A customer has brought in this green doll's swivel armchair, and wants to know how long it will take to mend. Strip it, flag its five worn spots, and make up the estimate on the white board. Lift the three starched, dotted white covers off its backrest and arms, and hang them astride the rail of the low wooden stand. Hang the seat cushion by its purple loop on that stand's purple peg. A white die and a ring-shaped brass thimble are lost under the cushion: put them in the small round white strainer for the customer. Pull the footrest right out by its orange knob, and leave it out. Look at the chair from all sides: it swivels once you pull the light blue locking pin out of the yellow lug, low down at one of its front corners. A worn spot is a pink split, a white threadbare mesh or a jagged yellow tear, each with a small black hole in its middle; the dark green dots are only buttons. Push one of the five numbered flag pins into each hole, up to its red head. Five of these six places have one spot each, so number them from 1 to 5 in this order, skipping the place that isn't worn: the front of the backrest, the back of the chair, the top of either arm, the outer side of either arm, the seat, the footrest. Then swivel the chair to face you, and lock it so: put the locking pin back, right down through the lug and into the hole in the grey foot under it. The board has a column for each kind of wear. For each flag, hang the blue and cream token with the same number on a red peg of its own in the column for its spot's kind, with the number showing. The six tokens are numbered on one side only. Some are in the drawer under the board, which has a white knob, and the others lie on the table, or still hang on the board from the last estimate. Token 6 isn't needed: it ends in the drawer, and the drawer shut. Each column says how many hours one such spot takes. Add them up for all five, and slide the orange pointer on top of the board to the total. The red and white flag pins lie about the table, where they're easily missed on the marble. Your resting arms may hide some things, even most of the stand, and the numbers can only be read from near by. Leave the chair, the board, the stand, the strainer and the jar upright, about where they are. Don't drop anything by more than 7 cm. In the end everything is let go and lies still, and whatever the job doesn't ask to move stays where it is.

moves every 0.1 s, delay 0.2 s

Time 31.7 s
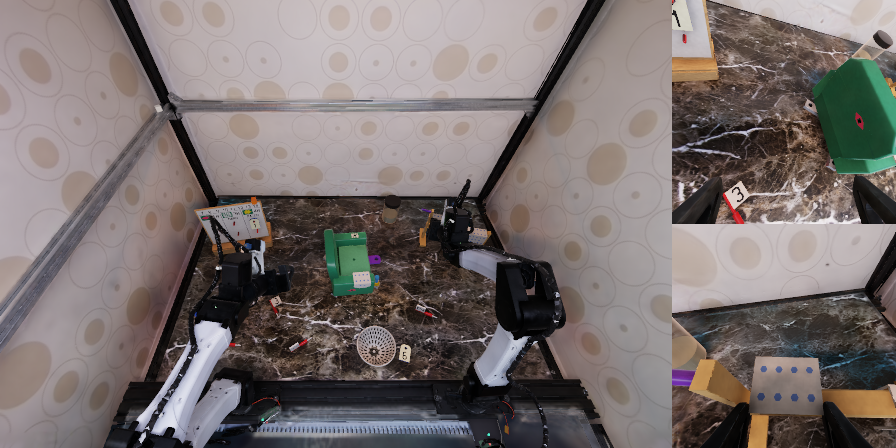C551 R593697409514550585598502483051 L458681351531561573593465490096

R497526490492499499500
R497526490492499499500
R497525490492500500500
R498525490492500500500
R499524490491499500500
R499524490491499500500
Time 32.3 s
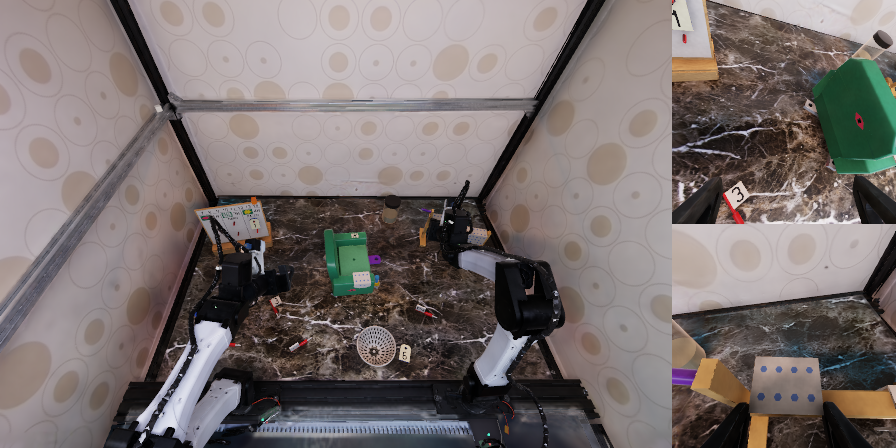C551 R592697409515549586598501482051 L458681351531561573593465490096

R499518490491499500500
R499511490491499500500
R499505489490499500500
R499498489491499500500
R499491490492499500500
R499486489493499501500
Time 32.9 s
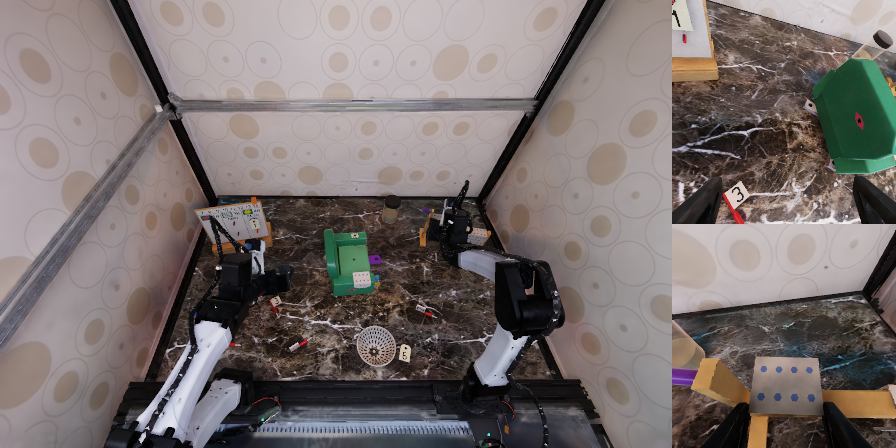C551 R592697409516550585598500482051 L458681351531561573593465490096

R499485492496499501500
R500471500503500501500
R500465505507500501500
R500465505507500501500
R500465506507500501500
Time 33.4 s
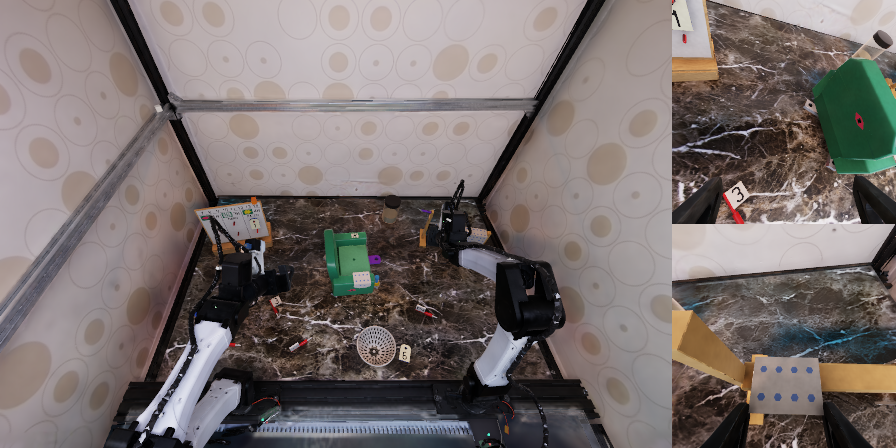C551 R592703404514561578599498483051 L458681351531561573593465490096

R500465506508500501500
R501467507508500501500
R501473507508501501500
R501484506505501501500
R501496503
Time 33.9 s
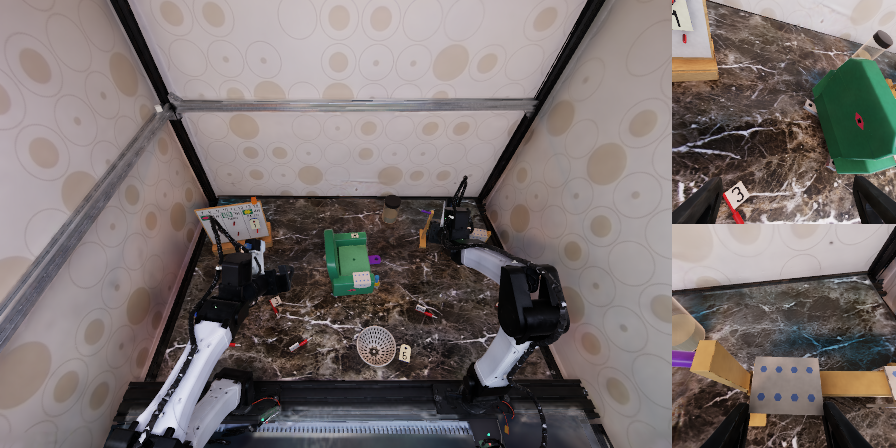C551 R592695405514558581599499484051 L458681351531561573593465490096

R501500502
hold
hold
hold
hold
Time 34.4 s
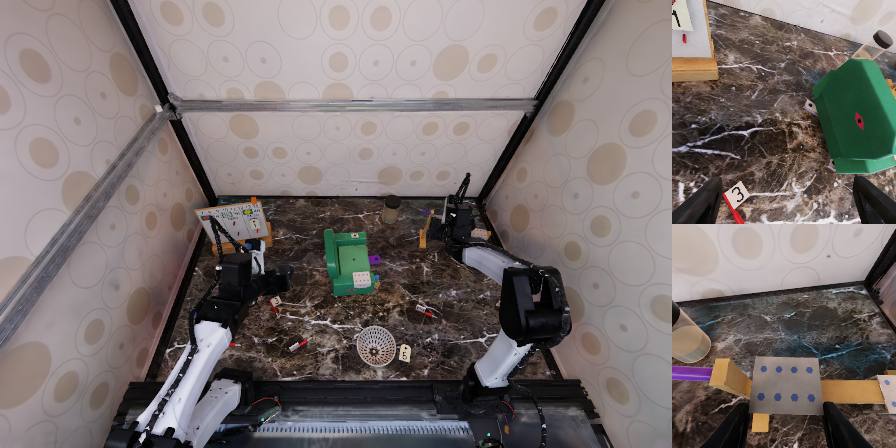C551 R592694405514557581599500483051 L458681351531561573593465490096

hold
hold
R501502500
R501503500
R501503500
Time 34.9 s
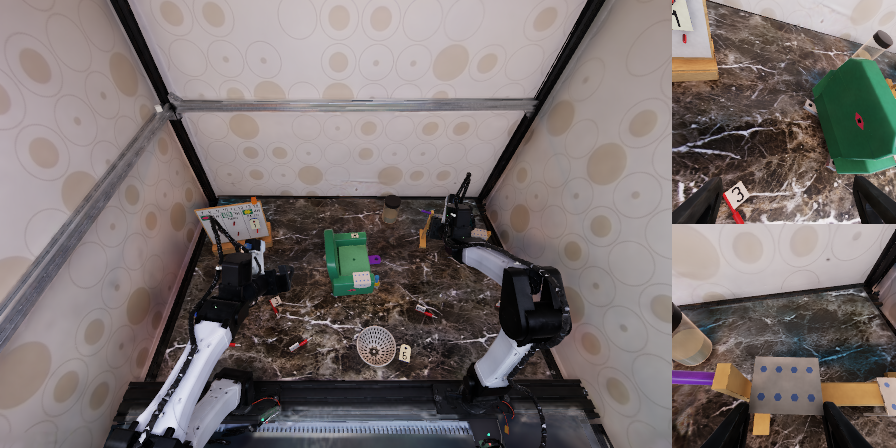C551 R592694406514556582599500483051 L458681351531561573593465490096

R501503500
R501503500
R501503500
R500503500
R500503500
R500506499
R499508499500499499500
R499510499
R499513497
R499518496
R499519496
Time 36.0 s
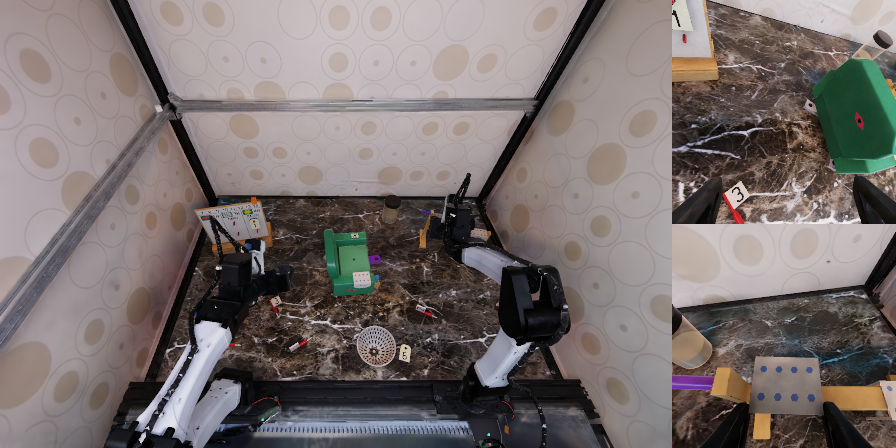C551 R591694407514554583599501483051 L458681351531561573593465490096

R499519497
R499518497
R499516497
R499516496
R499515496
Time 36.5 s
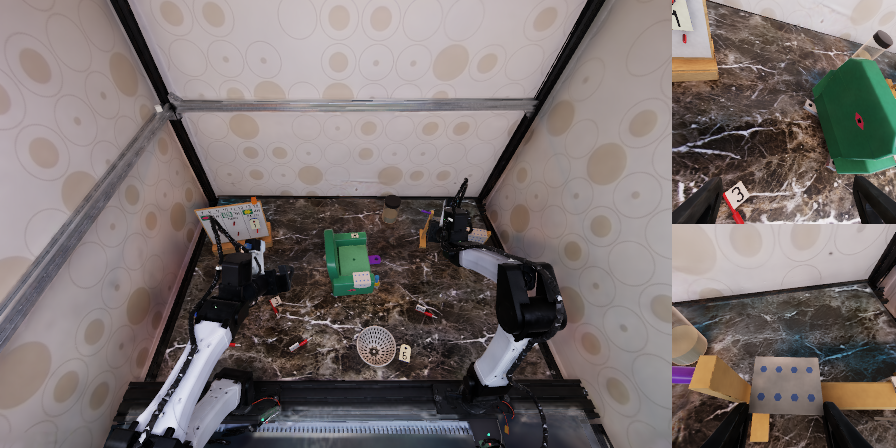C551 R591699407514555582599501483051 L458681351531561573593465490096

R499516496
R499515496
R499512496
R499509496
R499508496
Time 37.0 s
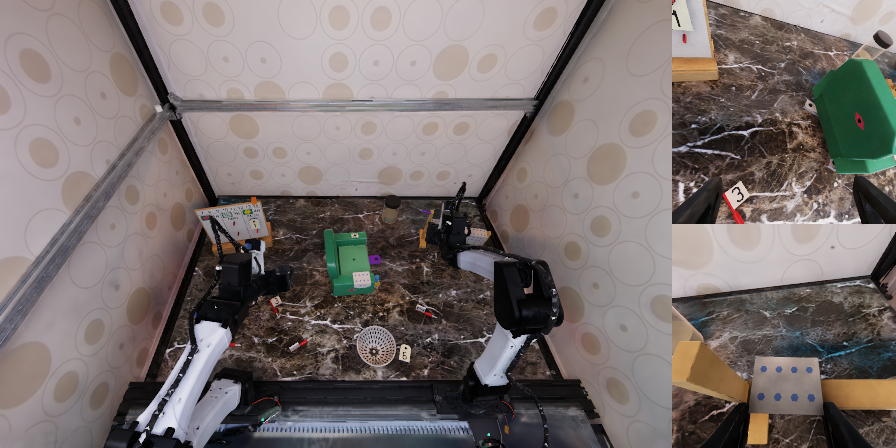C551 R591702407514555583599501483051 L458681351531561573593465490096

R499507495
R499507495
R499507496
R499504498
R499502499
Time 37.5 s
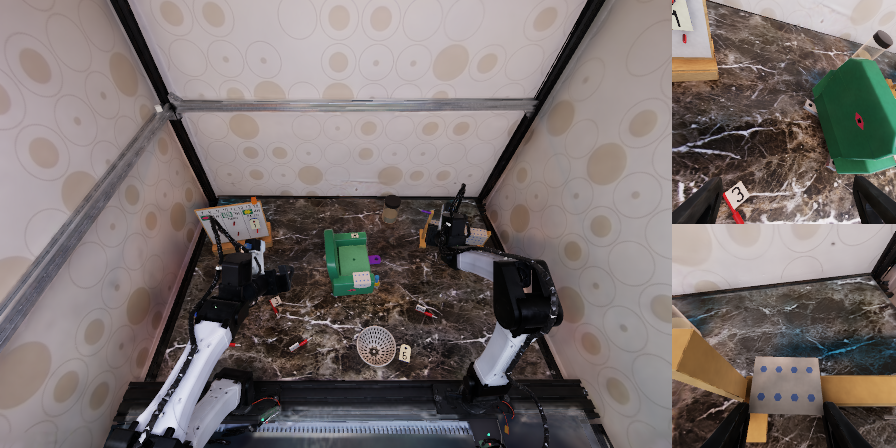C551 R591704406514555582599500483051 L458681351531561573593465490096

R499502499
R499502499
R499502499
R499502499
hold
